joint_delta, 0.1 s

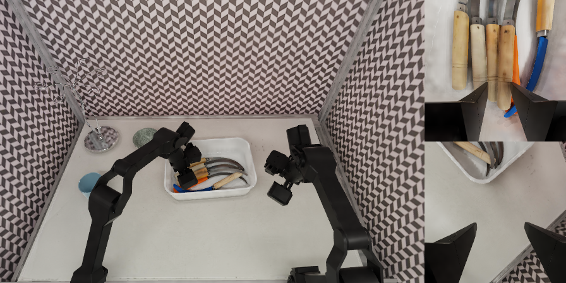R joints 4 79 73 -64 0 -52, 301 -283 187, 34 2 -94, 78 -57 27, 69. L joints -29 131 110 -63 7 35, 399 55 52, 4 -16 -99, -91 -42 3, 32. Camera -110 -53 890, 63 0 -78, 0 -100 -1

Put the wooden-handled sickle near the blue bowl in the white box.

R500500500500500500501 L501493512482501503501
